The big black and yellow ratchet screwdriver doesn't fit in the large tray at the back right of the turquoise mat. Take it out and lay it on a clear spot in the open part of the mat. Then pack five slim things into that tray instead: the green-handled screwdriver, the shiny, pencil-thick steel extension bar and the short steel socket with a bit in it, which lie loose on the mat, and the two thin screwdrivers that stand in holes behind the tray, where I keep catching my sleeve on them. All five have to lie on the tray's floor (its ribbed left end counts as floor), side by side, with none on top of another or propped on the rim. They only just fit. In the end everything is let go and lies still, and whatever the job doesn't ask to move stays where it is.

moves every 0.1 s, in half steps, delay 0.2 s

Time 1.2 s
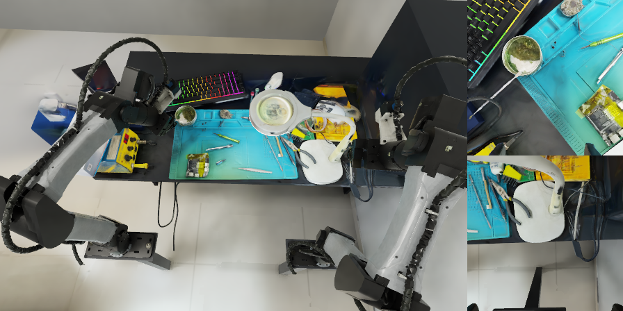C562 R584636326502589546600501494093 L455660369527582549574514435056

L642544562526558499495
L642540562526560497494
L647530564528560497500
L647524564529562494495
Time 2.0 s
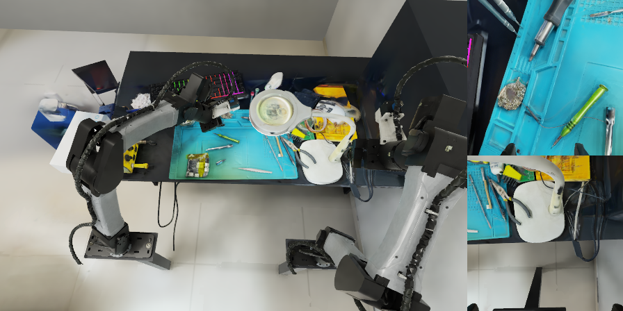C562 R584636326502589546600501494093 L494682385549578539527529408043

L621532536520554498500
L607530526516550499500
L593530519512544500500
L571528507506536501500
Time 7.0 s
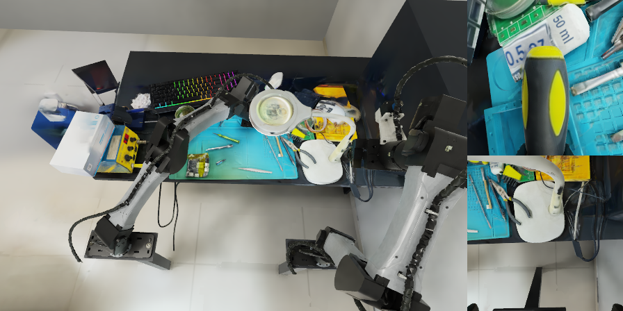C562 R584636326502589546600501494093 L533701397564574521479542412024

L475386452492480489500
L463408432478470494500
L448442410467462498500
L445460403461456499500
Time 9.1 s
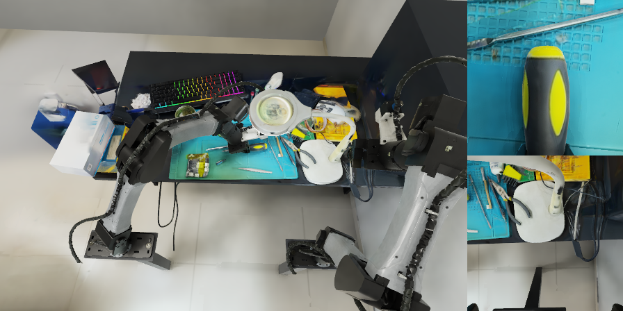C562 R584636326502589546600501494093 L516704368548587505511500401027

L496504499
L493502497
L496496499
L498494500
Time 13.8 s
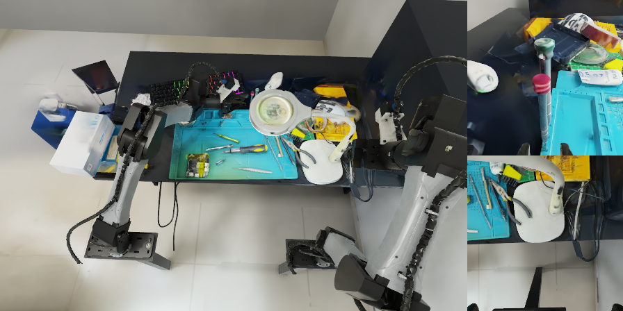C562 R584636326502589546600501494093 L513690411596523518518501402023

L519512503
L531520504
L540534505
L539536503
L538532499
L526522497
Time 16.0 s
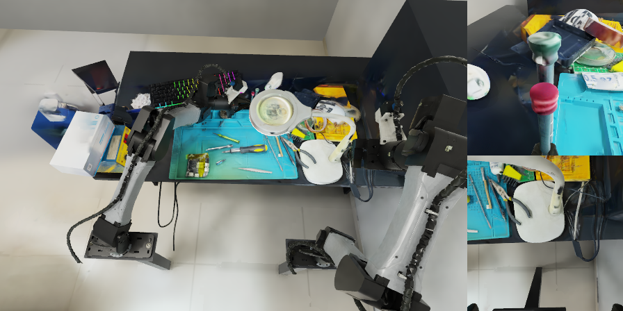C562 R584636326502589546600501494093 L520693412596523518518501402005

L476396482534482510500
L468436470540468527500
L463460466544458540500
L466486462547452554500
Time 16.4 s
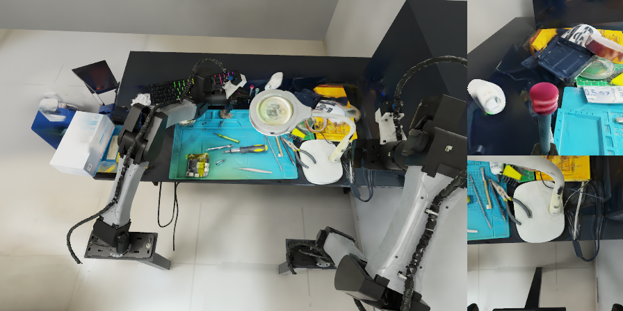C562 R584636326502589546600501494093 L517683411594524526524511403006

L467500468548450560500
L469510486545446567500
L467518500540444572500
L473520517533444577500
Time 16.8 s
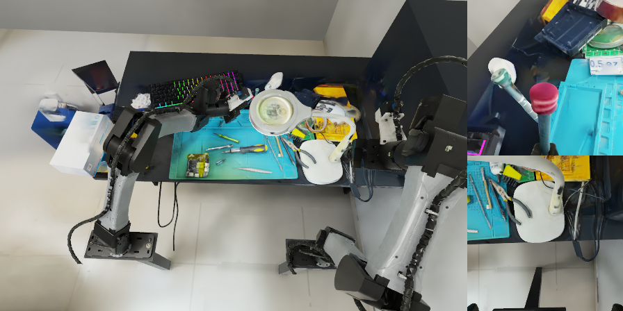C562 R584636326502589546600501494093 L515684403581538545534532412006

L476520525528444580500
L485516538524448575500
L487534537516450572500
L475556527507454568500
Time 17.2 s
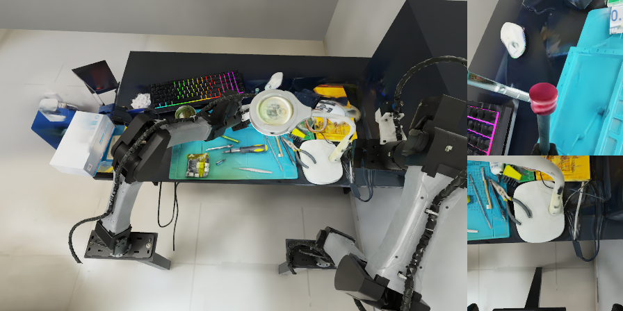C562 R584636326502589546600501494093 L518689401547554570535561429006

L469560520502458565500
L466544513500464555500
L471526510503470546500
L472514505502476534500
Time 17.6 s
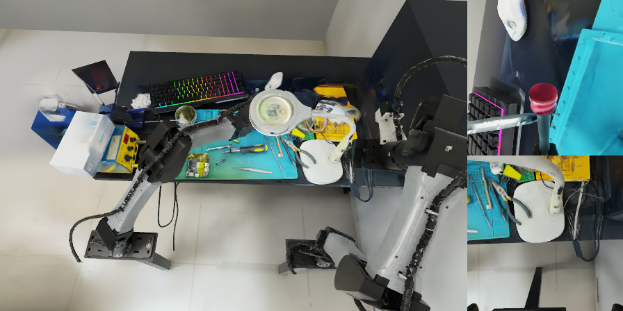C562 R584636326502589546600501494093 L521697406516559579526575439006

L476508503501480526500
L478504500499484518500
L480502500501488514500
L481500497500490510500
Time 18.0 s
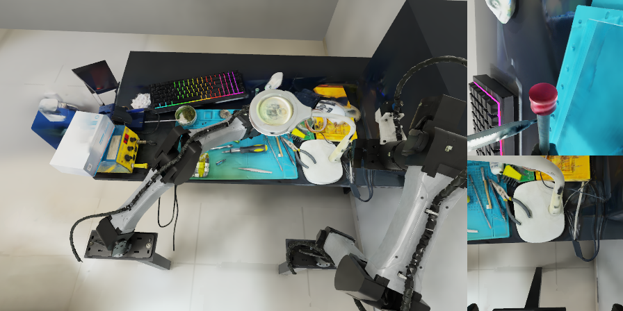C562 R584636326502589546600501494093 L520700408499559580519579442006

L485498499501494506500
L492494500
L494494499
L494494499
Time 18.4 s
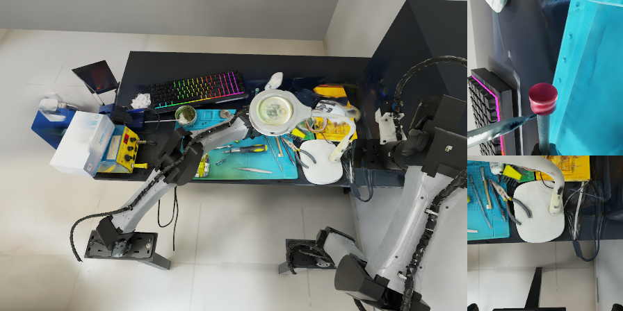C562 R584636326502589546600501494093 L519701407494560580517580442006

L496494499
L498496498
L500496498
hold
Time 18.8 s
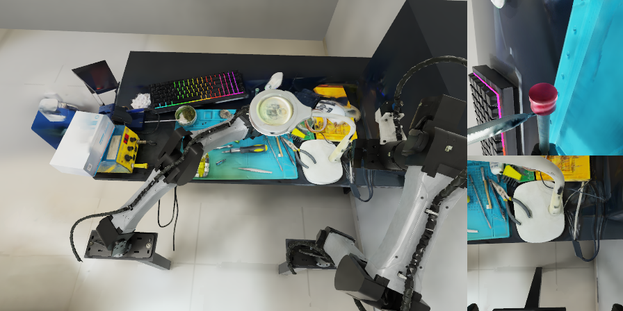C562 R584636326502589546600501494093 L518701407492559580517580443006

hold
hold
L500496500
L500494502
L500492502
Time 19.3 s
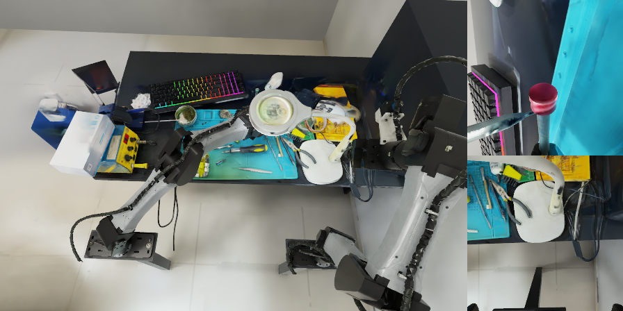C562 R584636326502589546600501494093 L518701407492559580517580443006

L500492502
L505500503500502500500
L509508504500506502500
L509514504499506504500
L509520502499506504500
L509518504498506502500
L509520504
L509520504
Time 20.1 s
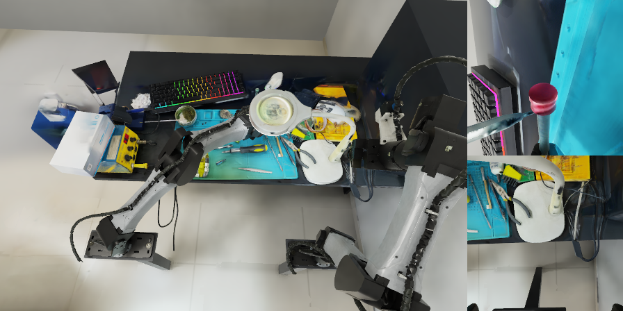C562 R584636326502589546600501494093 L518701407492559580515580442006

L509520504
L509520502
L509520504
L509520502
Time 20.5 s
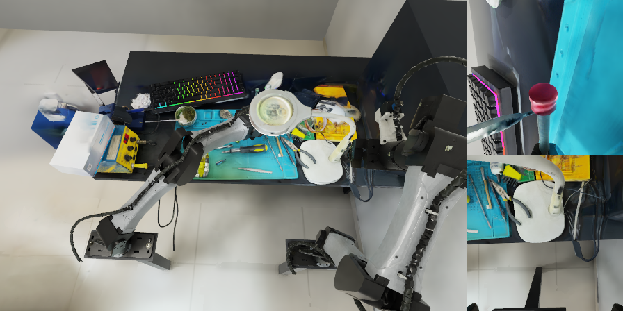C562 R584636326502589546600501494093 L518701407492559580514580442006

L507518503
L505510503500500500514
L505498503502500500508
L502496502
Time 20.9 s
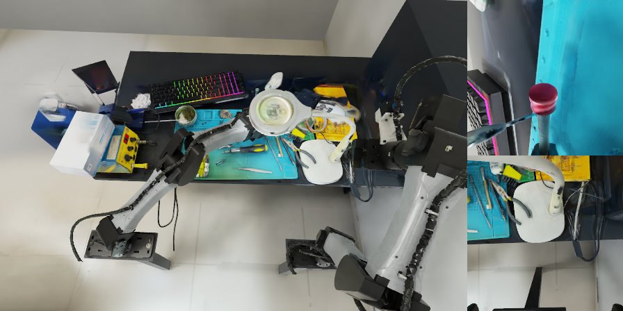C562 R584636326502589546600501494093 L519704407493560580513580441006

hold
hold
hold
L500480498502500498500
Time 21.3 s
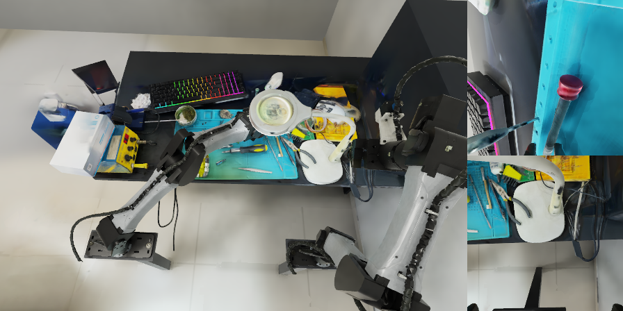C562 R584636326502589546600501494093 L519704408493559580513580442014

L500460498505500495500
L501446496507500493500
L501432494506500491500
L503414493508500488500
L504402497510500488500
L502402498511500482500
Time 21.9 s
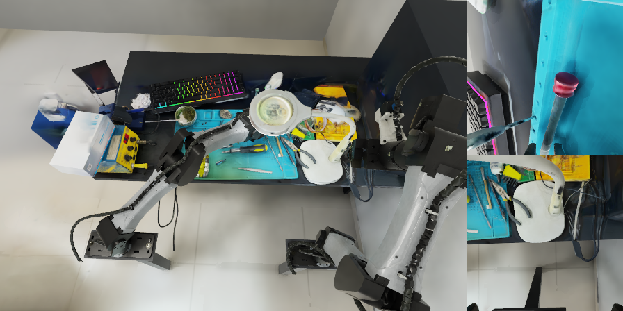C562 R584636326502589546600501494093 L519704407494559580513580442014

L498408498508502480500
L490426500505506471500
L487438505502510459500
L483452505498514445500
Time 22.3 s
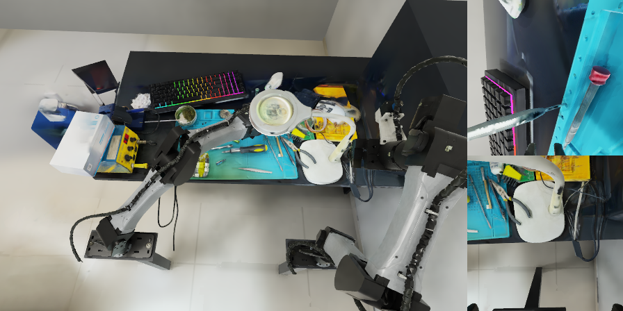C562 R584636326502589546600501494093 L520696406497557582517581444014

L477456517495516434500
L474460523493520420506
L480464522491526410506
L495458517491530400506
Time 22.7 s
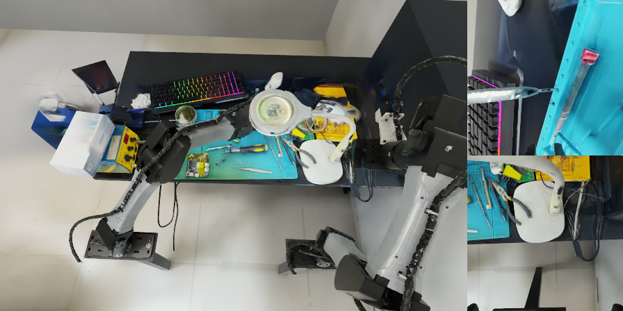C562 R584636326502589546600501494093 L516697404510561578525575438014

L513448514490534394500
L534428510491536390500
L545416504491538390500
L553412498492538394500
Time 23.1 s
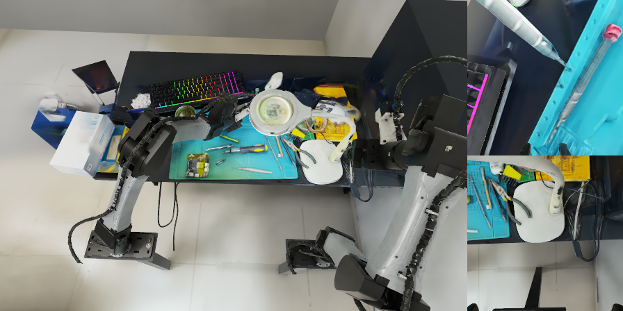C562 R584636326502589546600501494093 L508702408544558569547551428021

L553424492491538398500
L544452487488536415500
L533470483486532429500
L522464488492524447500
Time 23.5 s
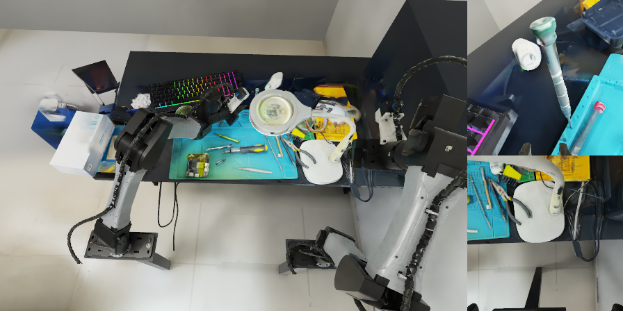C562 R584636326502589546600501494093 L514693410575530559555521419021

L515450495498518458500
L508444500503512471500
L501454504504506481500
L495470505504504489500
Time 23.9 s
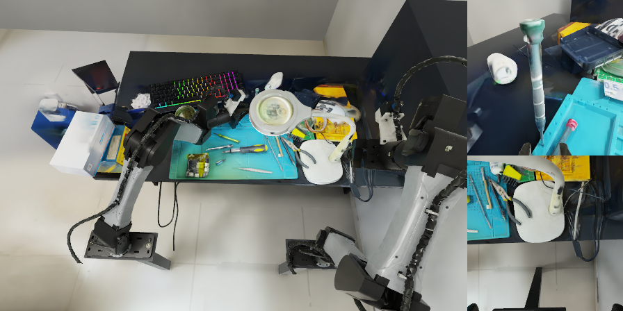C562 R584636326502589546600501494093 L518694408586515549550502413021

L491482506503502493500
L491486506
L491488506
L495492505
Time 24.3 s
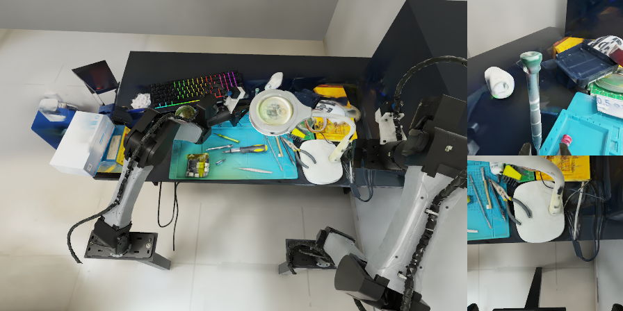C562 R584636326502589546600501494093 L519690408587510548548501412021

L500496502
hold
hold
hold
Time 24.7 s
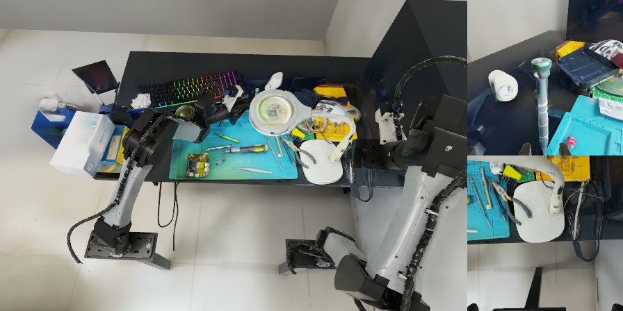C562 R584636326502589546600501494093 L518689409588508548548501412021

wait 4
L509506504
L520510510
L532516516
L534524518
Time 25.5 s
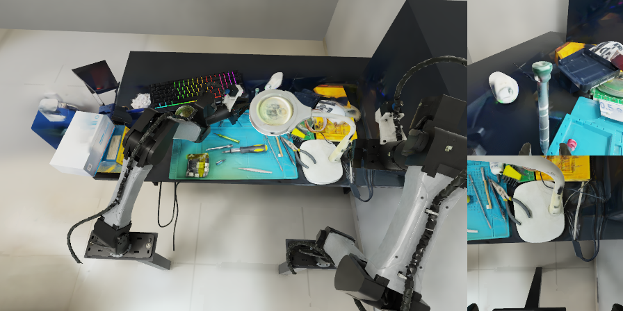C562 R584636326502589546600501494093 L518688410588507548548501412021

L531530514494498503500
L530530507493498503500
L518524501493498503500
L510518498493498503500
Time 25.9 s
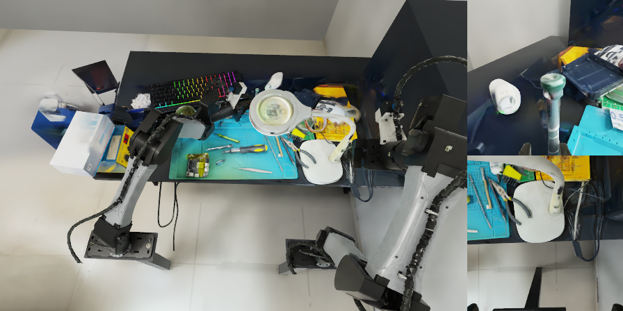C562 R584636326502589546600501494093 L522689413588505547547503412021

L506514499494498503495
L504514499494498503495
L504514499494498503494
L504514499494498503494
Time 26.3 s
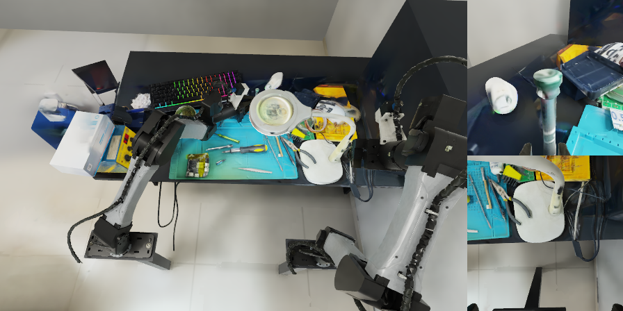C562 R584636326502589546600501494093 L523690413588505547547502412018

L504514497494498503494
L504510497496500503495
L502490500500500500495
L498468500504500497495
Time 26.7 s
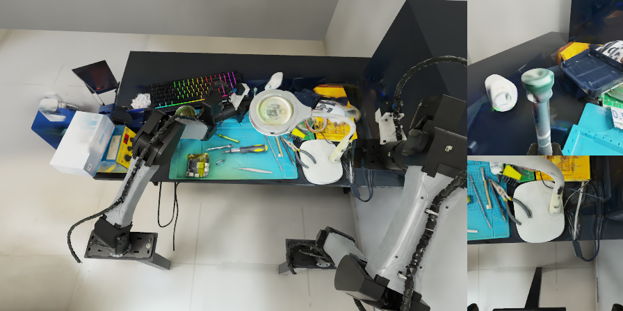C562 R584636326502589546600501494093 L524691413588507548548501412010

L494450501507500497495
L492432502509500494495
L492422502511500494495
L492412500513500493507
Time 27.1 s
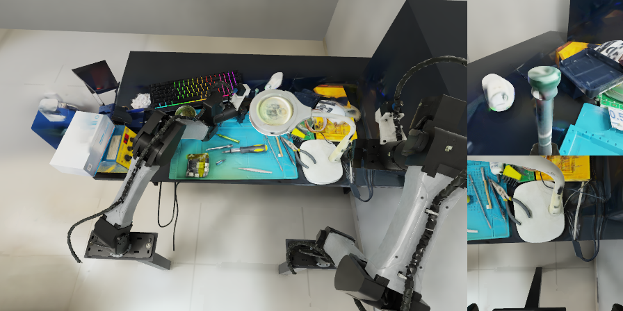C562 R584636326502589546600501494093 L524692413588507548548501412007

L489396498515500493500
L487382494519498490500
L490386492521496502500
L492406489521492516500
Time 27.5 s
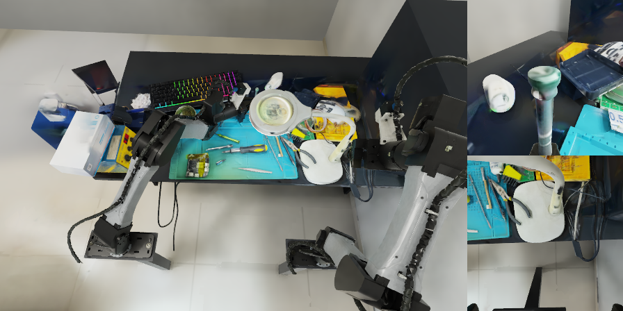C562 R584636326502589546600501494093 L524689413587507548548501412008

L491442487522486541500
L493472483520482561500
L498500478519480576500
L495516476517478586500
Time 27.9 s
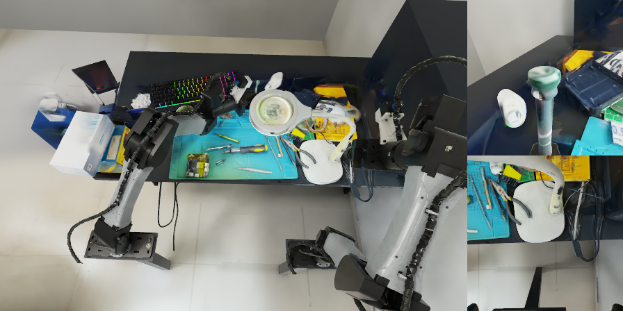C562 R584636326502589546600501494093 L523680413584512553551512415008

L488526482517476590500
L481522487522474592500
L474520491524474591500
L472522491524472591500
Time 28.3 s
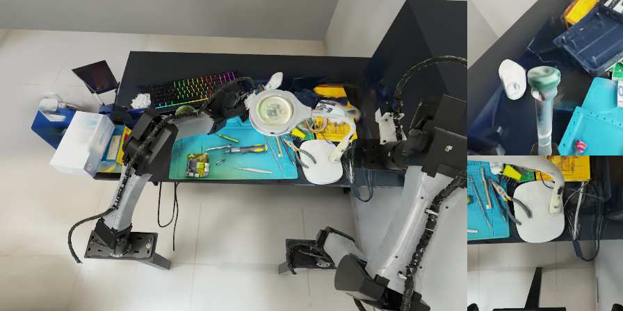C562 R584636326502589546600501494093 L526687408568541561548537421008

L472532493520474586500
L470556493518474584500
L462574493510476575500
L458574494507478568500
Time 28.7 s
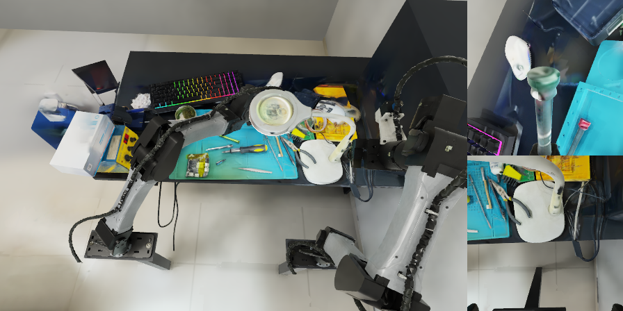C562 R584636326502589546600501494093 L528688406545554571538560430008

L461546499505482550500
L470514504507486535500
L479492506508492519500
L485486507506496511500
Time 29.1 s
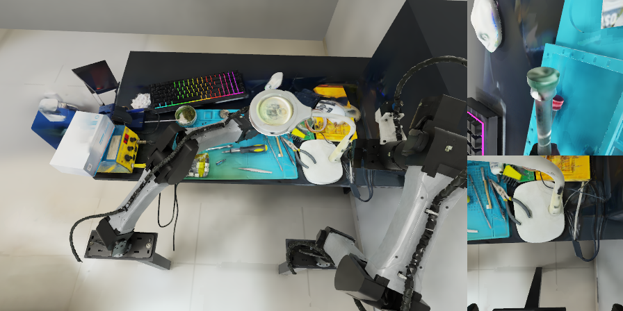C562 R584636326502589546600501494093 L525701403517563576520573435008

L491488504503498506500
L493490503
L494488503
L497486505
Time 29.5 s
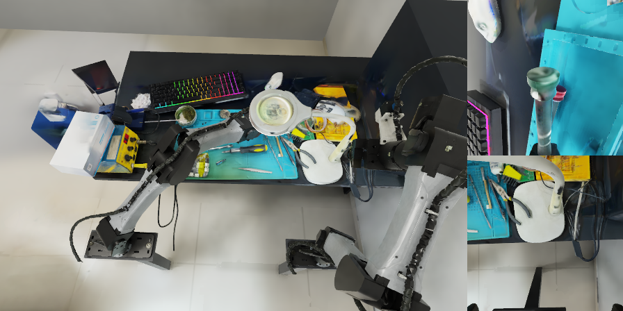C562 R584636326502589546600501494093 L524701404512563577517575436008

L499488504
L499488504
L499488504
L498490502
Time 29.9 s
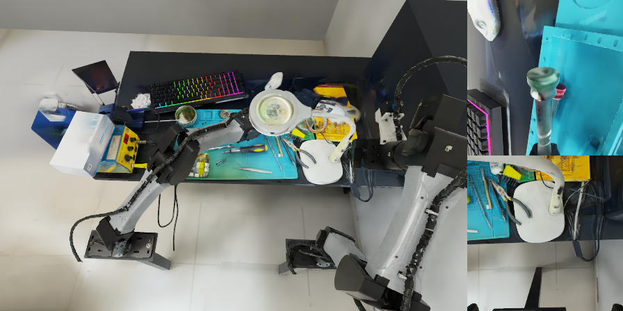C562 R584636326502589546600501494093 L523701404511563577516575436008

L500492502
L502492500
L502492500
L500492502
L500492502
L500492502
L502492500
L502494500
L502494500
L500494500
L500494500
L500494500
L500494500
L500494500
L500494500
L500494500
L500494500
L500500502500498502500
L500508502499496504500
L500518502497496507500
L498536500496496509500
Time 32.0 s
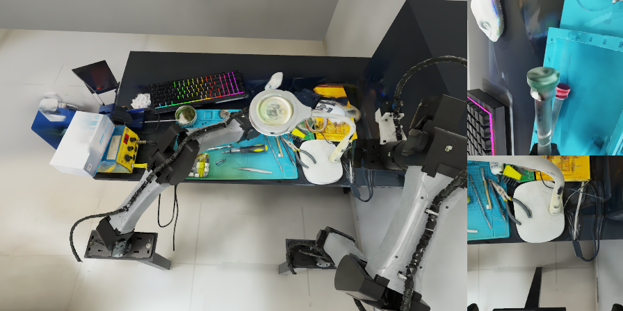C562 R584636326502589546600501494093 L523700404511562578516576437008

L493554495494496509500
L492566491490496510500
L492570489490498510500
L494568491492498510500
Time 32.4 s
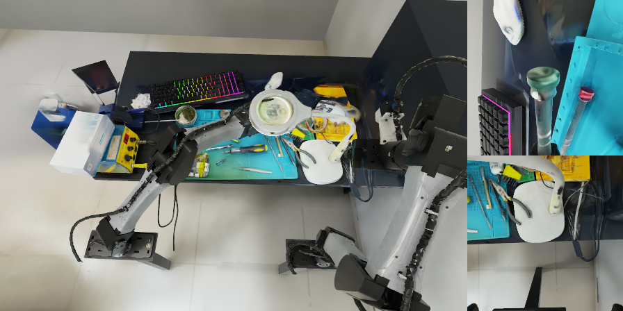C562 R584636326502589546600501494093 L524695405510560579518577439008

L495568493492498510500
L497568493492498510500
L497562493491500508500
L498542492495500507500
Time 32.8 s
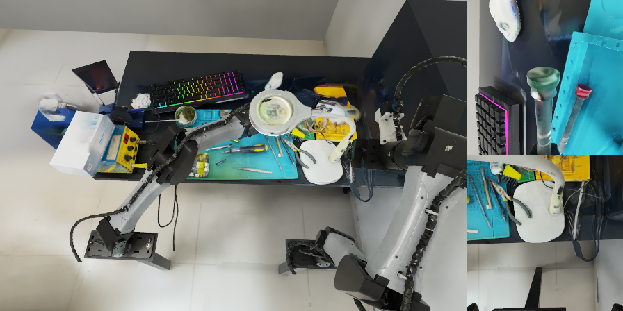C562 R584636326502589546600501494093 L524697405509561579518577438008

L499514496498500502514
L502496500500500500508
L502496500
L500496502
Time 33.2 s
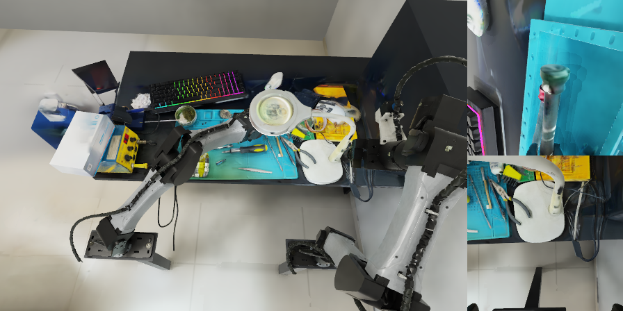C562 R584636326502589546600501494093 L523704404506564577515575436015

L502494502
L502494502
L503496504
L502502502
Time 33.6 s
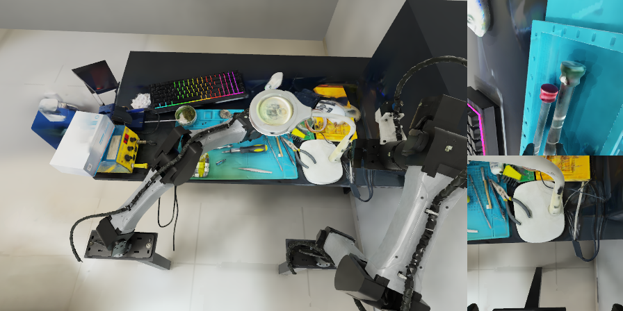C562 R584636326502589546600501494093 L523703404506564577515575436016

L504506501
L504510501
L504514501
L504514501
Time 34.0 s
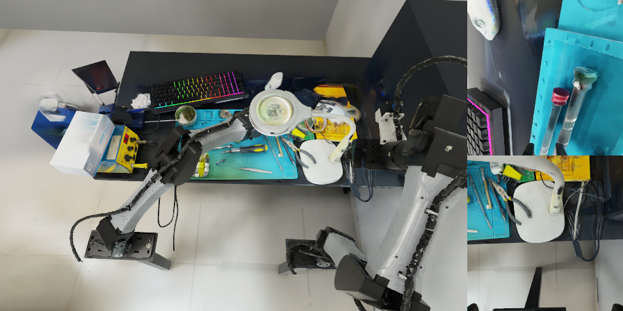C562 R584636326502589546600501494093 L524702405507563577516576437016

L504514501
L504512501
L504512499
L504512501
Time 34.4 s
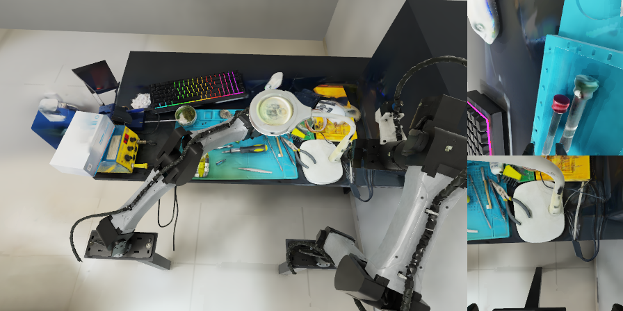C562 R584636326502589546600501494093 L525702406507563577516576437016

L504512501
L504512501
L502514500
L504514499
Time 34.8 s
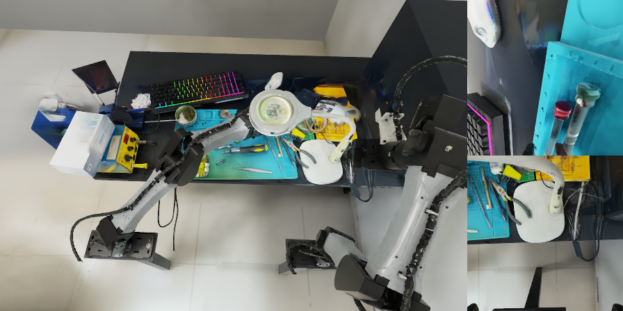C562 R584636326502589546600501494093 L526702406507563577516576437016

L504514499
L504512499
L502514500
L500512500
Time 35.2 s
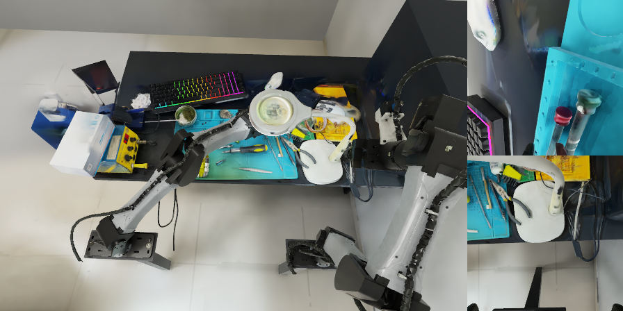C562 R584636326502589546600501494093 L527702407507563577516576437016

L500512500
L500512498
L500512500
L500512500
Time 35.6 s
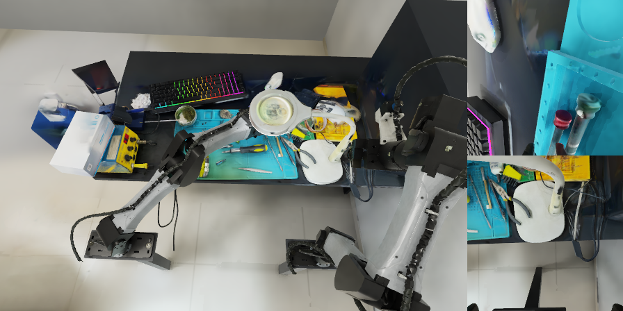C562 R584636326502589546600501494093 L528702407507563577516576436016

L500512500
L500512498
L500510498
L499510496
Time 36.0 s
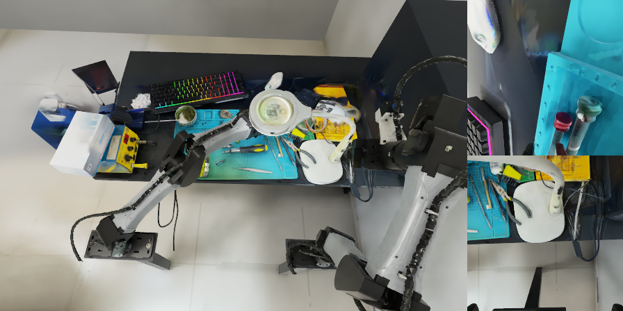C562 R584636326502589546600501494093 L528702407507563577516576437016

L499510496
L499510496
L499510496
L499508496
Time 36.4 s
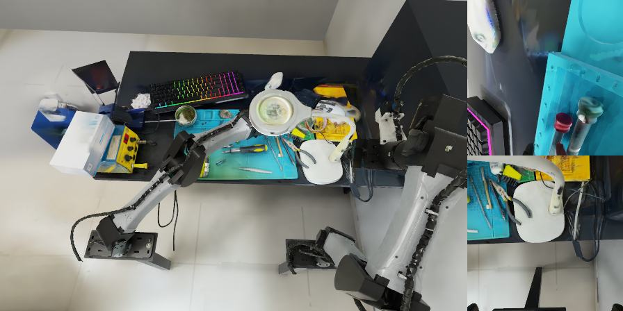C562 R584636326502589546600501494093 L528702407507563577516576437016

L499508496
L499508496
L499508496
L499508496
L499508496
L500508498
L500490498502502498500
L502472498503502495500
L503456495505502493500
L502440491503502493500
L500436490503502493500
L500432492504502491500
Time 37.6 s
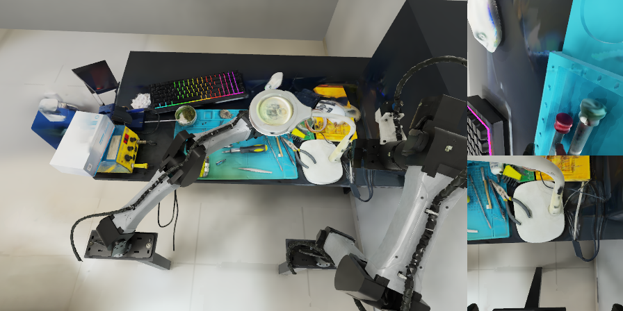C562 R584636326502589546600501494093 L528703407506562578517577438016

L499424494506502491500
L500416498510500488500
L498412498512500486500
L498408498513500483500
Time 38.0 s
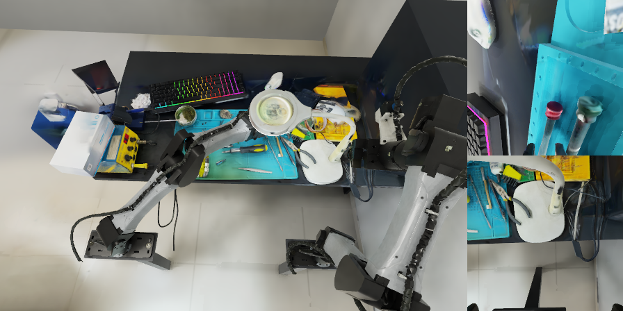C562 R584636326502589546600501494093 L527702405506564577515576436016

L498410502513500483500
L503412507515500483500
L509412513515500481500
L511414514515500483500
